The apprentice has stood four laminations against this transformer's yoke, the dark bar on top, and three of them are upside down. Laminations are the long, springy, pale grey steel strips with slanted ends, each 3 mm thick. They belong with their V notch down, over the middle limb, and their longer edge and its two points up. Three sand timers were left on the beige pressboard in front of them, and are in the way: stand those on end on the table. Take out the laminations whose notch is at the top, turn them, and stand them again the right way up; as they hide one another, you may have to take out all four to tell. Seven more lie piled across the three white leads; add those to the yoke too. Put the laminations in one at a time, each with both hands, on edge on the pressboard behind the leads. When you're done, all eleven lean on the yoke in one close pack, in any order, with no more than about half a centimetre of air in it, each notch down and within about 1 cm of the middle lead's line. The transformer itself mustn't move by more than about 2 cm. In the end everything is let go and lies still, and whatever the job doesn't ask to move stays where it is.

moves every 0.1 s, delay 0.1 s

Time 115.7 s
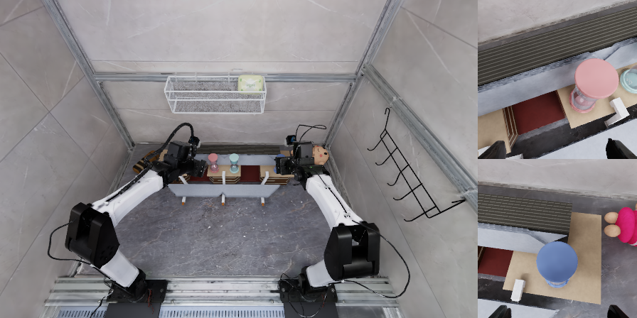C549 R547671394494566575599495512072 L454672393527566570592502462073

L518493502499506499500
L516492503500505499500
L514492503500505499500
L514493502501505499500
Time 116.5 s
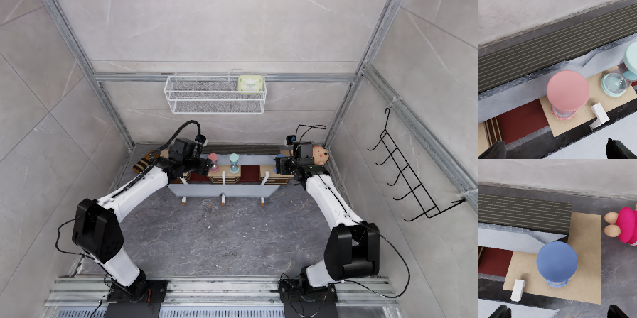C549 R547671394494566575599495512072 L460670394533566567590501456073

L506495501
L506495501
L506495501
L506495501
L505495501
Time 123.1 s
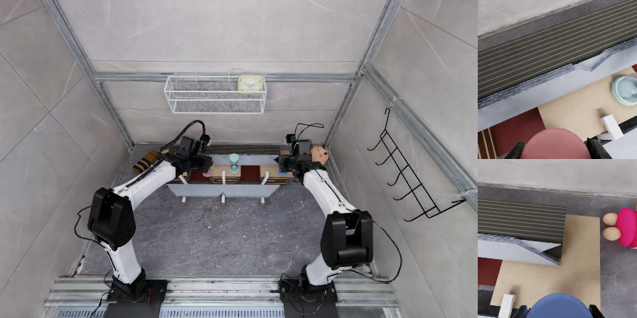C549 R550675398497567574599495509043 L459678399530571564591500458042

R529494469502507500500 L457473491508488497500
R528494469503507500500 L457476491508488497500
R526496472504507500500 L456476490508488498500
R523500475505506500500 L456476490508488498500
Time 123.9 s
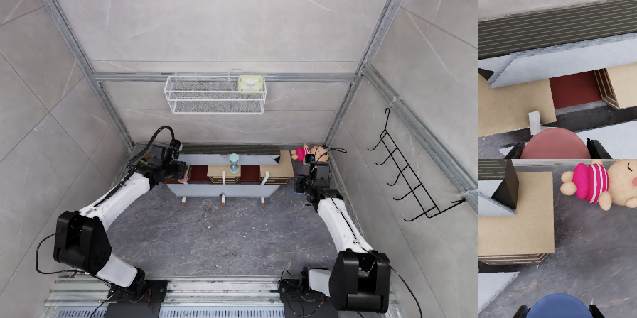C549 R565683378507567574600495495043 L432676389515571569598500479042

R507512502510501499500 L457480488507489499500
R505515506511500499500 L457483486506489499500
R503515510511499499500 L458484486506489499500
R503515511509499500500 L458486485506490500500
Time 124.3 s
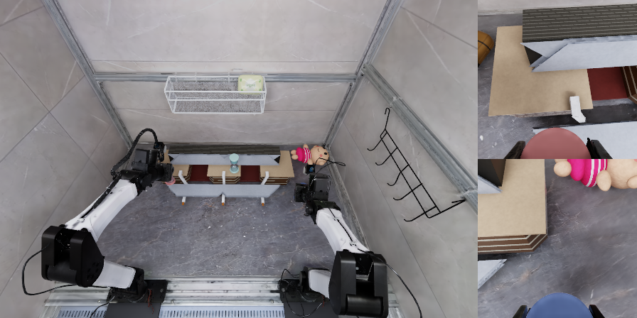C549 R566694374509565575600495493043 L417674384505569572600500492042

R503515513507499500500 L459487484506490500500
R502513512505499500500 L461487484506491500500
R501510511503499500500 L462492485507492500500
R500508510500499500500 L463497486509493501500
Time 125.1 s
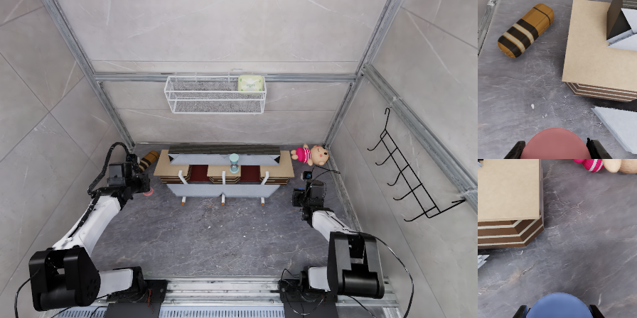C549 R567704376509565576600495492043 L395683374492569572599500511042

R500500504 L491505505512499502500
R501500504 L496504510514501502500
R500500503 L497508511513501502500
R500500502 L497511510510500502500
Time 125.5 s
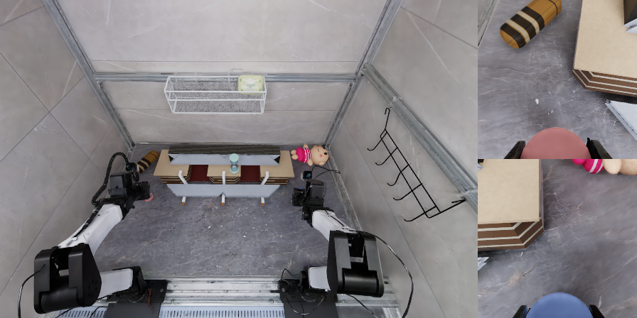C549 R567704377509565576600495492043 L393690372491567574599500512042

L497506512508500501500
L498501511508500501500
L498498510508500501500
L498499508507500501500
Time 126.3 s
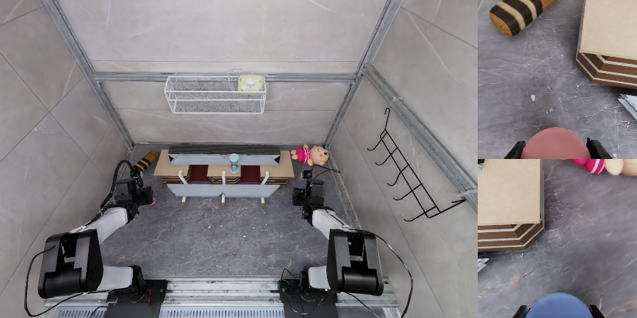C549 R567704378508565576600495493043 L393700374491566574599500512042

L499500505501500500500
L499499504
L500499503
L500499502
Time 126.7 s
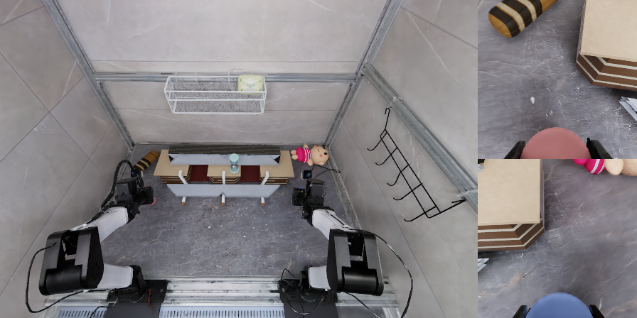C549 R567704378508565576600495493043 L393701374491566575599500512042

hold
hold
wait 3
R500500500498500500530 L500499501499500500530
R500499500497500500530 L500499501497500500530
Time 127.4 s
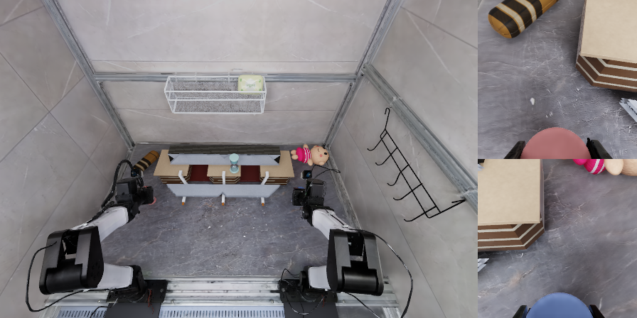C549 R567704377508565575600495493048 L393701375491566575599500512048

R499490497496500500517 L501489497496500500518
R499481495496500500500 L502478495496500500500
R498470491 L502467490
R497461488 L504458486500501501500
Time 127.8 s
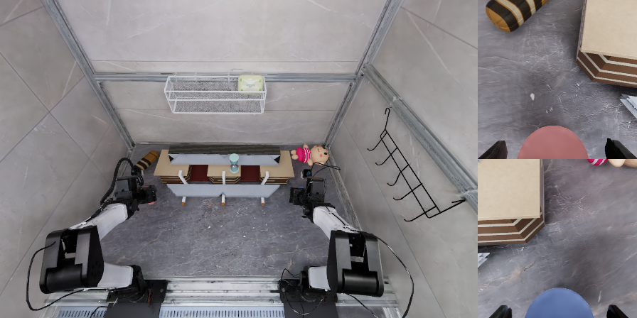C549 R567702376508570571600495494071 L393699374491570571599500512071

R489461490502498500500 L507459488502504503500
R482466493502496500500 L510465492502507506500
R470476500502493500500 L515476500501510509500
R464480506502492500500 L517481505500513512500
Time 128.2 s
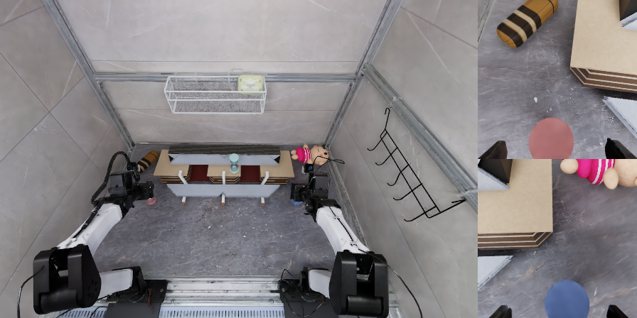C549 R563690374505568573600495497071 L395688372492568573600502509071

R469483507503494500500 L514484507501511511500
R470484511503495500500 L512485510501512512500
R469486514503495499500 L512488512500512513500
R467488515502494499500 L513489513499513513500
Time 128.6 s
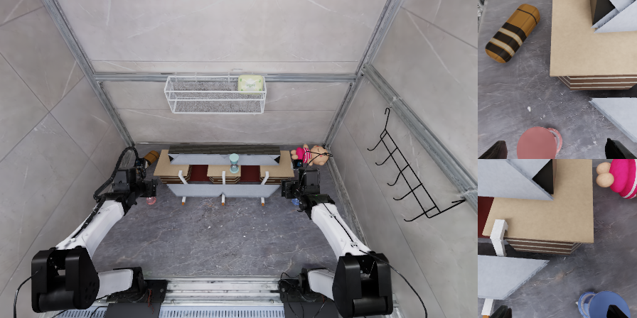C549 R550686377496568574599496509071 L400684375495568573599513494071

R465486516502494499500 L514488514500513514500
R465485517502494500500 L515487514500514514500
R467485516503494500500 L514488513500513513500
R466486516502494500500 L514488513499513513500
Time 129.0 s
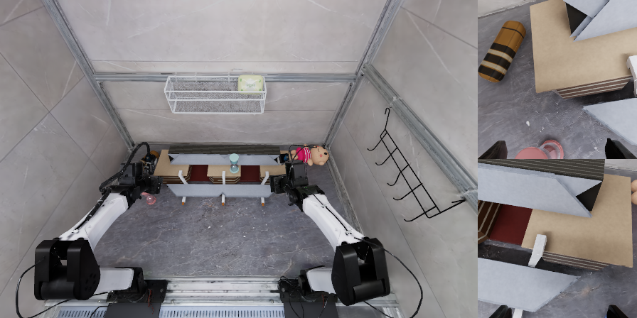C549 R537682381488567573598496520071 L405682380498569572595524480071

R464486515502494500500 L514488513499514514500
R464486515502494500500 L514489512499513514500
R464486515502493500500 L515489512499514514500
R463486515501493500500 L515489512499514514500
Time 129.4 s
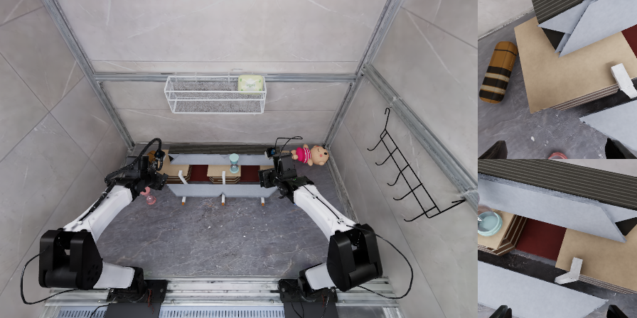C549 R525679386481567572596496529071 L410679385499570571588535467071

R465487515501493500500 L514490512499513513500
R462487514501492500500 L515489512500513513500
R462489513501492499500 L515490512501514513500
R463489512501492499500 L515490512501513513500
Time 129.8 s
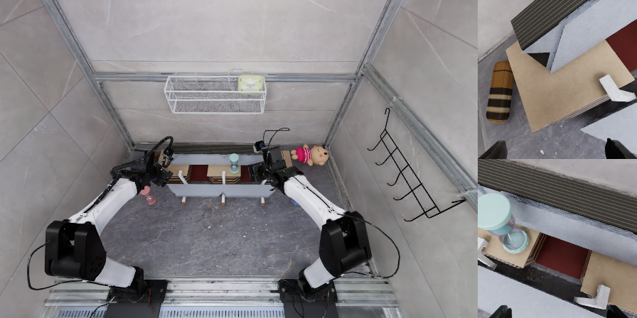C549 R515676390477567570594496535071 L414677389501571570579543456071

R474493508501494499500 L510492508501510510500
R479494506501494500500 L505493504501506506500
R481495506501495500500 L501494501501503504500
R478494507502495501500 L501494500
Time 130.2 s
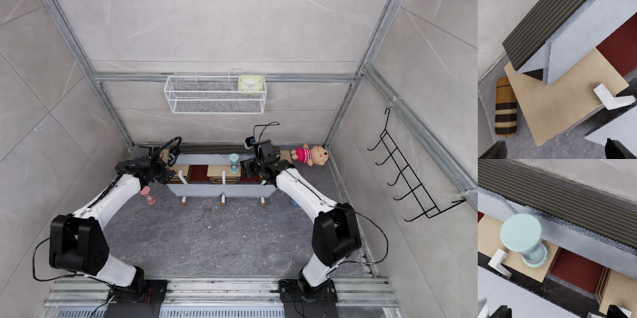C549 R508674393473568568591496541071 L417676391502571570570549448071

R478494505503495501500 L501494501
R481494504503495501500 L501494501
R484494505503496500500 L501494501
R485493506503496501500 L501495501
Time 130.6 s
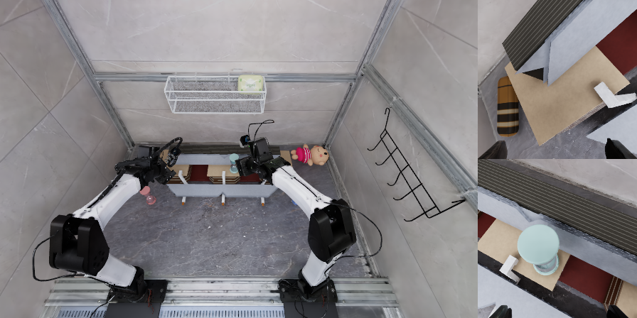C549 R502673394469567567589496545071 L417676391501571570569550448071

R485494505503497501500 L501496500
R485495504502497501500 L501497500
R486495503502497500500 L500498500
R489495503502497500500 L500498500
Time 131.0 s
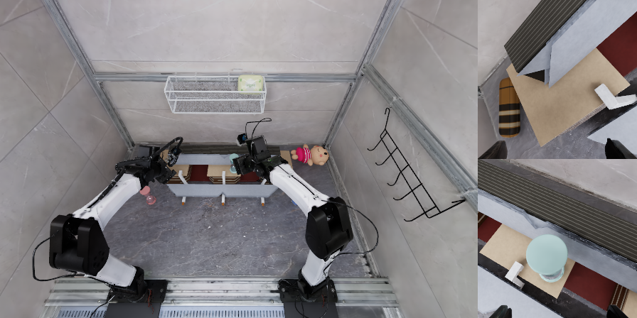C549 R499672395468567567588496547071 L417675391501571570569551448071

R492496502502498500500 L500498500
R493498502 L500498500
R494498502
R494498502
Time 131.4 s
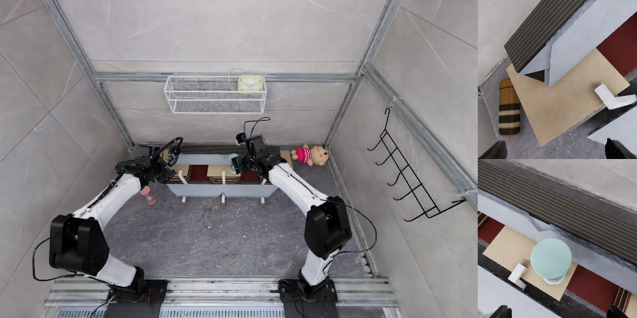C549 R499672396467567567588496547071 L417675391501571570569551448071

R494497502
R494497502
R496497502
R498497502
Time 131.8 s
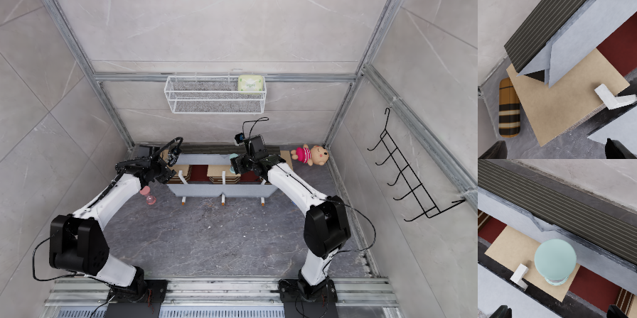C549 R498672395467567566587496548071 L417675391501571570569551448071

R499497502
R499497502
R500498501
hold
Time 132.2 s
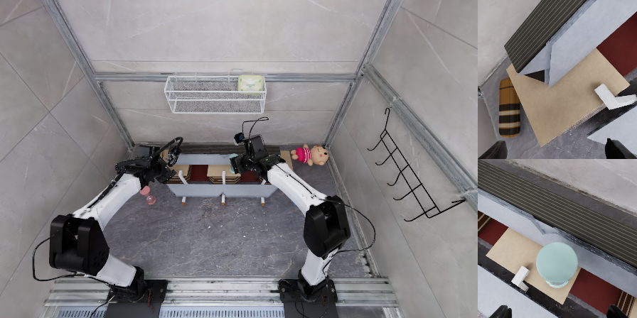C549 R497671396466566567587496548071 L417675391501571570569551448071

hold
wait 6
R494508508501500501500
R489515515
R488516516502500501500
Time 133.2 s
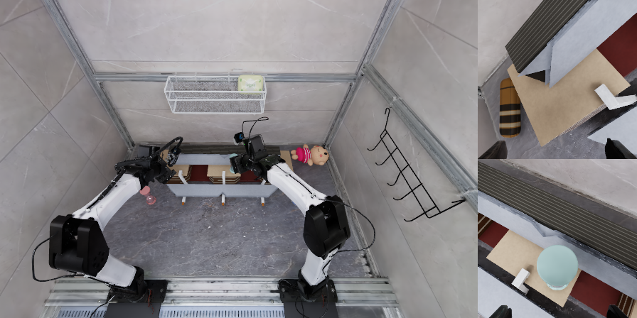C549 R496672397466565568587495549071 L417675391501571571569551448071

R489516516
R491510515
R492507515
R493506514
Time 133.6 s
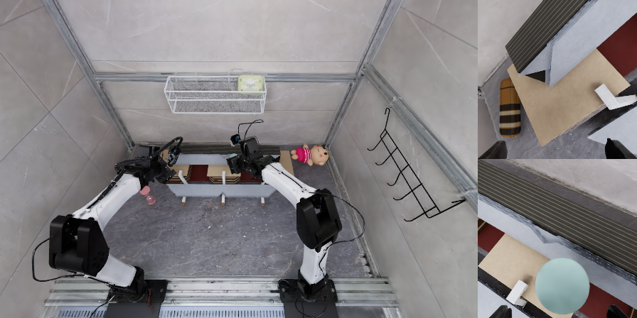C549 R493678402465565568587495549071 L417675391501571571569551448071

R495506512500500500500
R496505510
R497505509
R498508507
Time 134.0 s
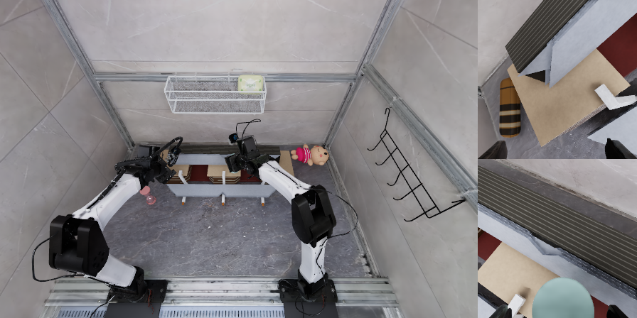C549 R491679405465564568587495549071 L417675391501571571569551448071

R498509507
R498507507499501499500
R499504506
R500502504
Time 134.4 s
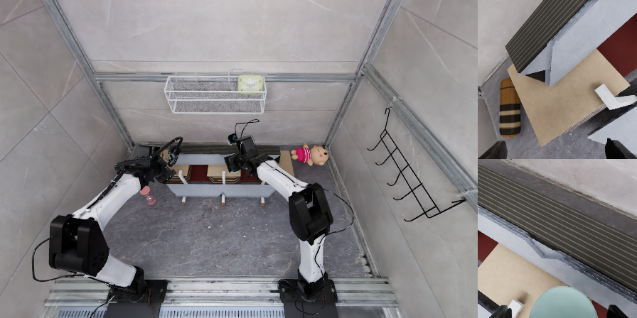C549 R490681407465565568587495549071 L417675391501571571569551448071

R502503501
R502504500
R502504500
R502504500
R502504500
R502504500
R502504500
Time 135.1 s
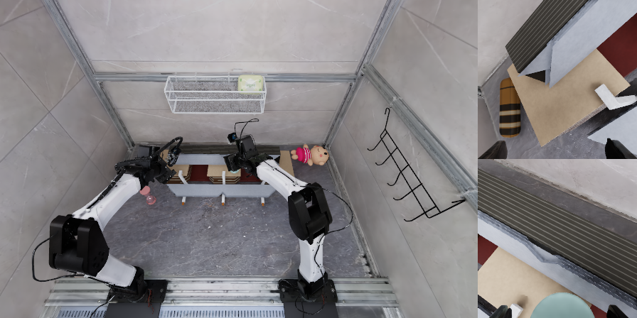C549 R490681407465565568587495549071 L417675391501571571569551448071

R501502500
hold
hold
hold
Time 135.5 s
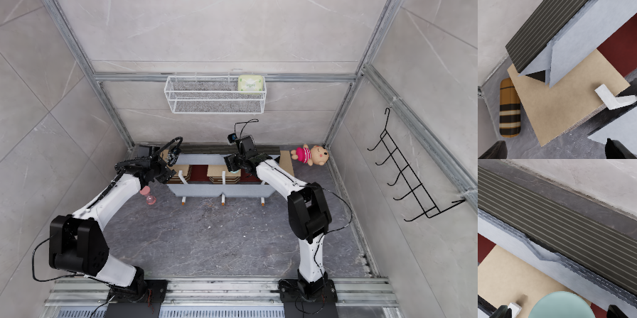C549 R490682407466566567587495549071 L417675391501571571569551448071

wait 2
R500500500500500501494
R500500500500500501494
R500500500500500500489
R500500500500500500489
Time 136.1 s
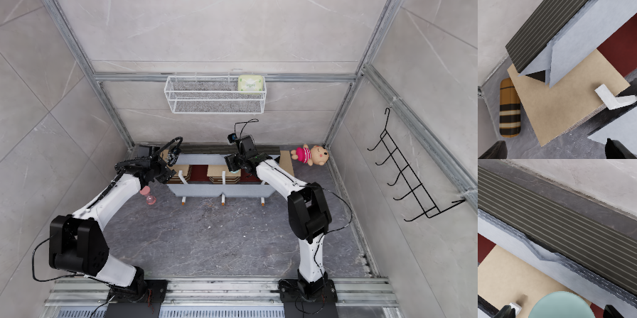C549 R490682407466566567587495549062 L417675391501571571569551448071

R500500500500500501489
R500500500500500501489
R500500500500500500489
R499500499500499500489
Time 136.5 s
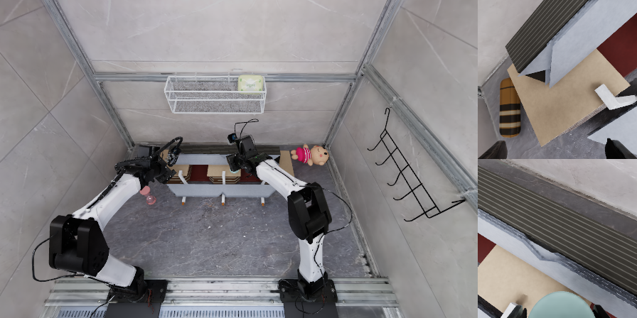C549 R490682407466566567587495549047 L417675391501571571569551448071

R500500500500500500489
R500500500500500500489
R500500500500500500494
R500500500500500500494
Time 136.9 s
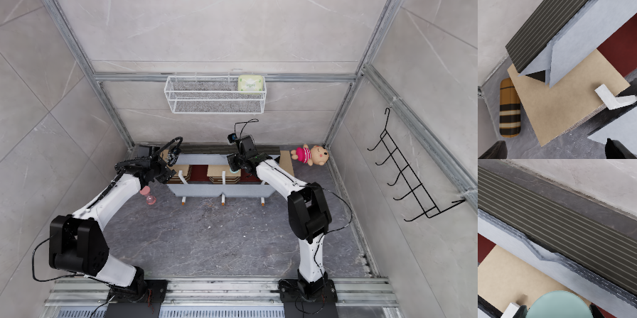C549 R490682407466566567587495549043 L417675391501571571569551448071

R500500500500500500494
R500500500500500500504
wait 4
R501500500499500500500
R502499500498500499500
R502487498
R501476497
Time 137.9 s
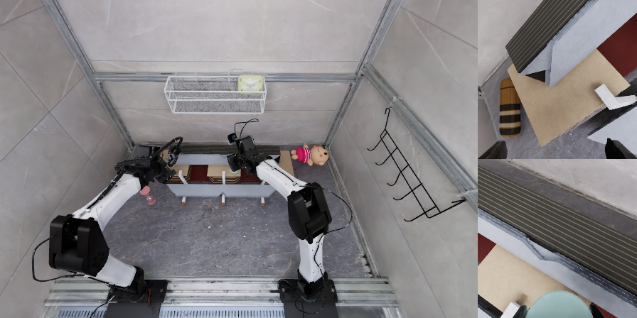C549 R490682407466566567587495549043 L417675391501571571569551448071

R498471484500497500500
R495472472503495502500
R496480458502493502500
R494481449503491502500
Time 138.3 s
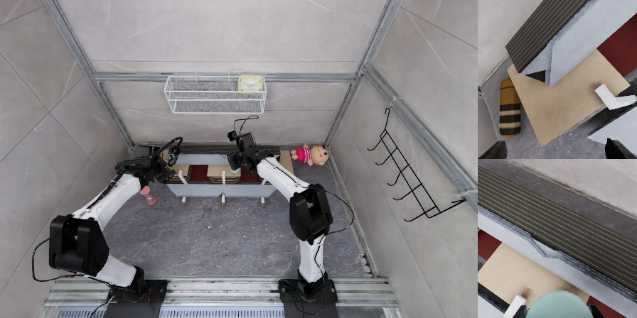C549 R491679401466569564586495550043 L417675391501571571569551448071

R491479451505490503500
R492481453505490503500
R493483455505490503500
R493484456504490503500
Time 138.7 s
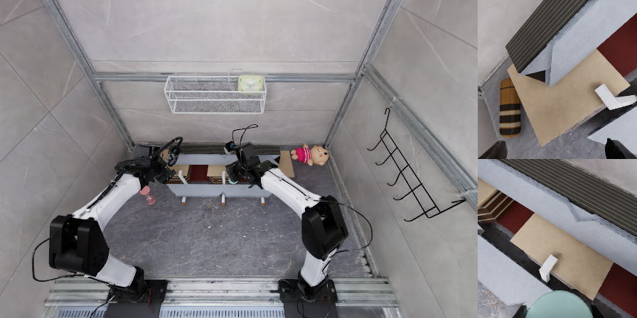C549 R489677387461569561582496557043 L417675391501571571569551448071

R493484455504490503500
R493485454504489503500
R494487455504489502500
R494488455504490503500
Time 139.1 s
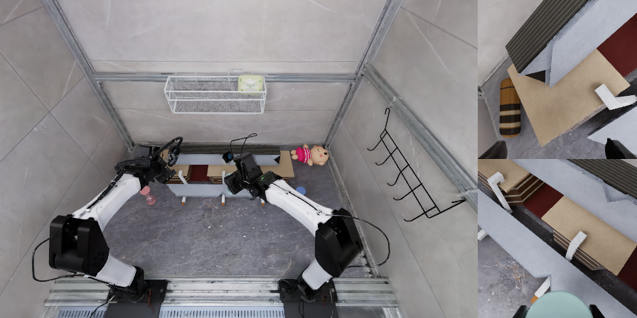C549 R487676372455568558577496564043 L417675391501571571569551448071

R494490454504490503500
R494491454504490503500
R493495456505491504500
R492500458505492505500
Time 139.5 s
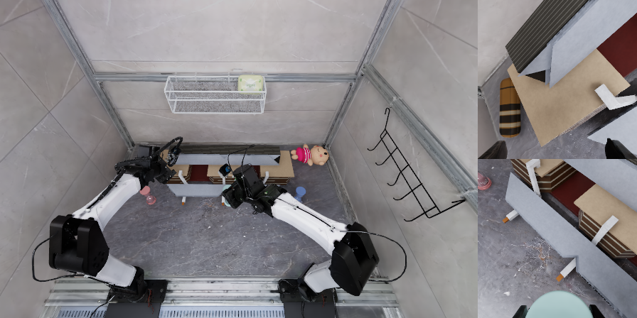C549 R484676356448567553568496573043 L417675391501571571569551448071

R494501469505494505500
R494509478506496506500
R493515484507498508500
R494511489507499507500
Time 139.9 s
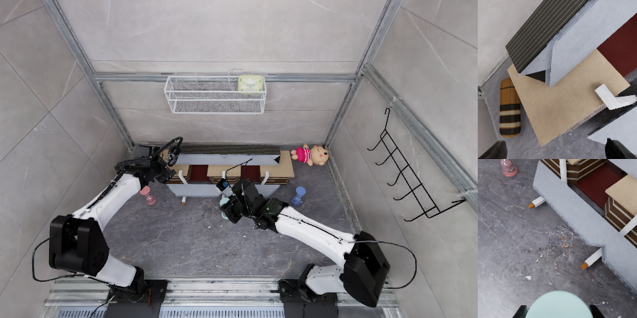C549 R483683345443566549563496578043 L417675391501571571569551448071

R494513495506500507500
R494512503507501508500
R495517504507501507500
R496521503504501505500
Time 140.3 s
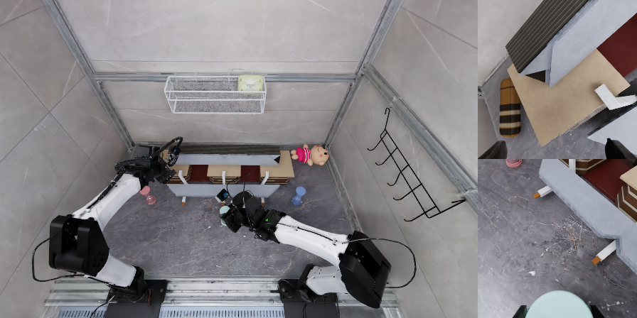C549 R483692343442564550562496578043 L417675391501571571569551448071

R496517503503501504500
R496511504504501504500
R497507503503500504500
R499506502503500503500
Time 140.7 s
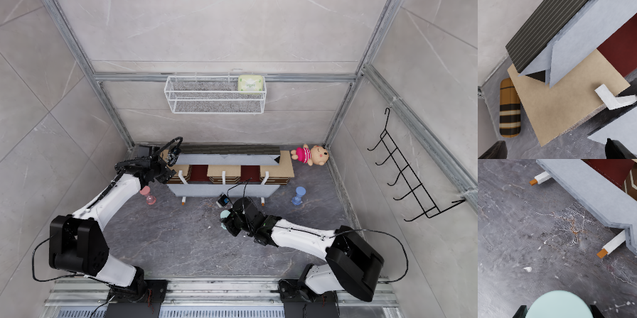C549 R482699343442564550563496578043 L417675391501571571569551448071

R499502502503500503500
R500503501502500501500
R502504501501500500500
R503506501500500499500
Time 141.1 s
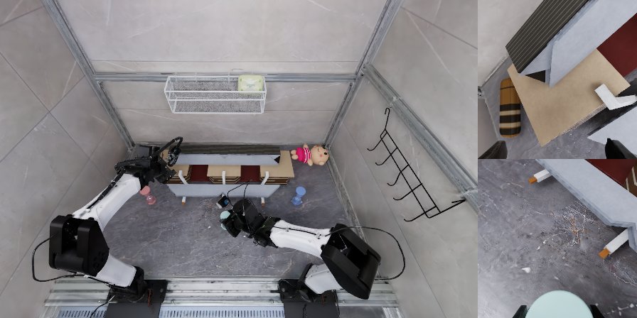C549 R482700343442564550563496578043 L417675391501571571569551448071

R504507500499500499500
R505508500499500498500
R505506500
R505504499
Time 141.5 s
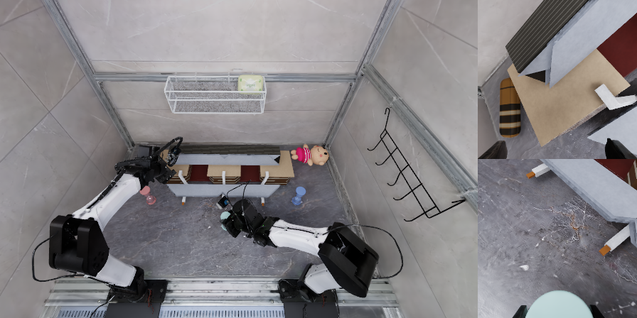C549 R482702344442565550563496578043 L417675391501571571569551448071

R504503499
R504503499
R504503499
R504503499
R504503499
R502501499
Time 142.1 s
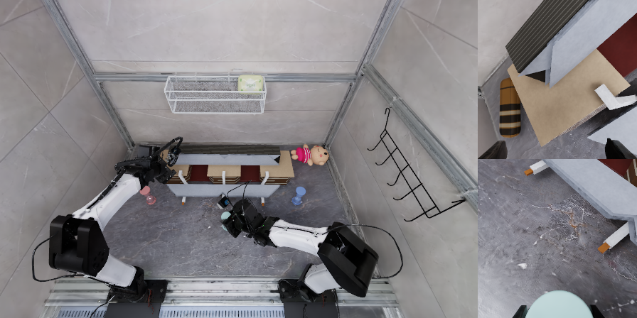C549 R483703344443566550563495577043 L417675391501571571569551448071

hold
hold
hold
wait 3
R501498499499500500514 L513497505498505505494
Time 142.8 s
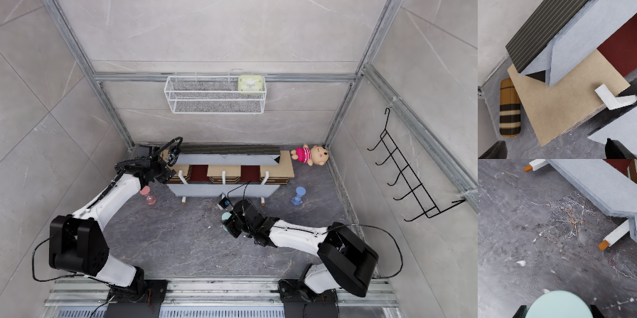C549 R483703343443566550563495578043 L417675391501571571569551448071

R503498499499500499500 L527493510496510511494
R503499499 L527495510496510511489
R507493498497500497491 L529504509493512514489
R510487496495500497494 L527513506490512518489
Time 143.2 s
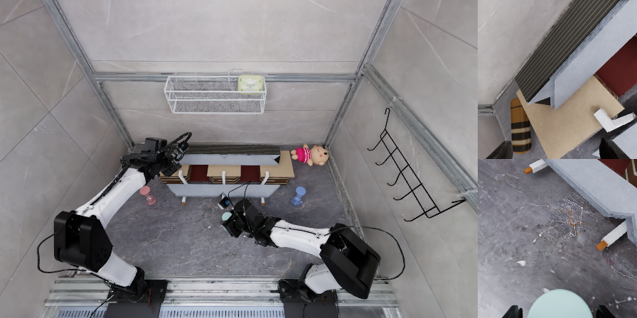C549 R484702343443566550563495578054 L426668396504568573561556444060

R509485496496500497495 L521515506491510516490
R507476497497500499500 L527512506492512517493
R508473495497500499500 L527511506492513519500
R508477496497500499500 L522510507493511517500
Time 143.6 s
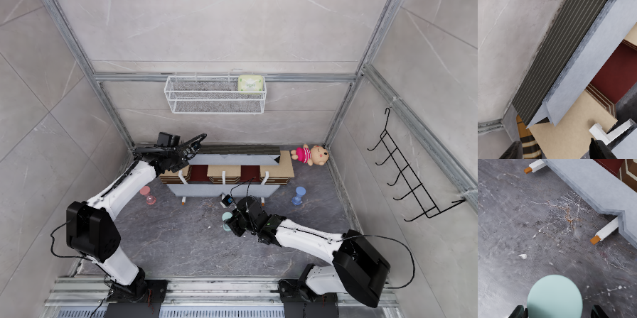C549 R488696342445568548563496577048 L437666400503571571544563436048

R510476504499499496500 L523513510495513518500
R512477511500498492500 L521518513495515520500
R514479524502498486500 L516523521496515520500
R514481531504497483500 L511528525497515519500
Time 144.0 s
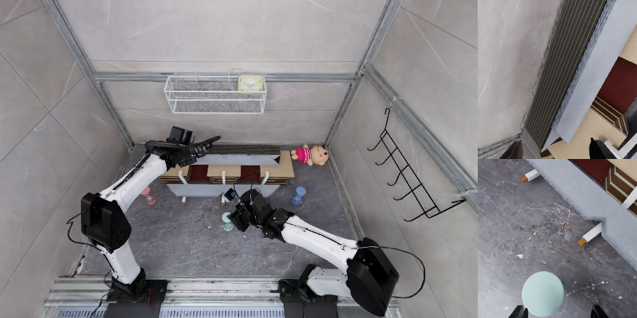C549 R491688345446568550563494577048 L444664405503570571528568432048

R512492526503497484500 L503528519497512516500
R514501527503496481500 L500528516499510513500
R516502530503496480500 L500526516500509511500
R514498534504497481500 L500525515500508509500
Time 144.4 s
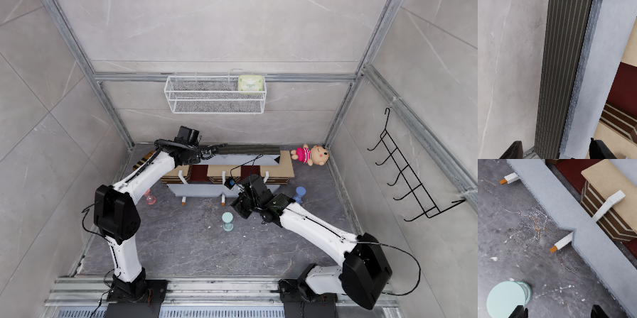C549 R495683355456573552559480578048 L448669411502570571508571430047

R515494538506497481500 L497535511497506509500
R515494538506497480500 L495542507494504508500
R515496535506498481500 L493543504493503507500
R516496537506498480500 L493537502493502506500
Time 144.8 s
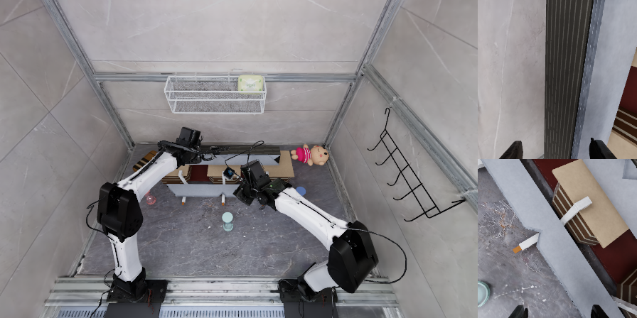C549 R499680367464575556554467578048 L449672413502569572501572431047

R517496538506498479500 L494530500494501505500
R516495537505498480500 L494525500495501504500
R517495538505498480500 L495524499495500503500
R518496539505498479500 L495524499495500503500
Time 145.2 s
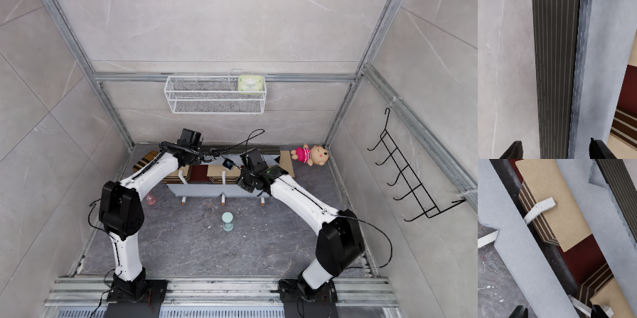C549 R504676380477575562544451575048 L448674414502570572499572430047

R516497537505499480500 L495525499494500503500
R517497538505499480500 L495523499495500502500
R517497539506498479500 L496516499496500502500
R516497537505499481500 L498507498
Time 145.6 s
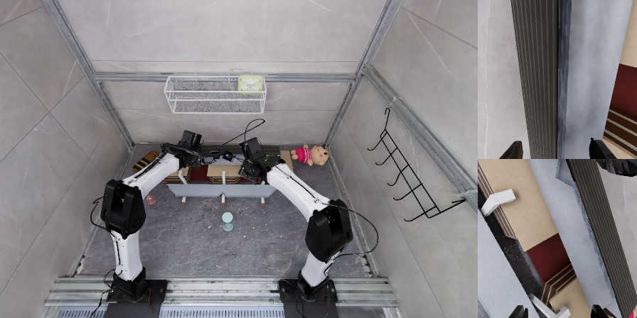C549 R508673393488573567534439572048 L447681414500573568497568427047

R515500539505497480500
R513504541505495479500 L500498499
R510506531503496484500 L501498499
R507513530502494485500 L501498499
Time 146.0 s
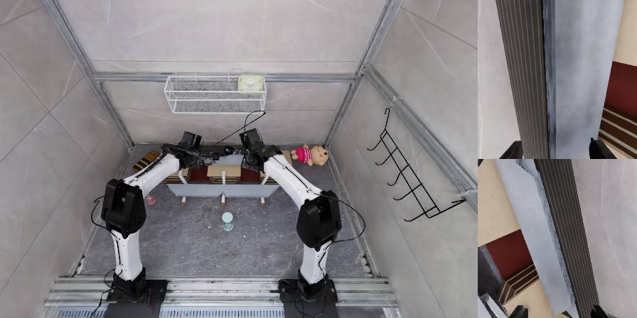C549 R512672404497570571520430569048 L447681414500573568497568427047

R503515529502492486500 L500498499
R500512527503493489500 L500498500
R499515523503493491500 L500498500
R499516518503494492500 L500498500
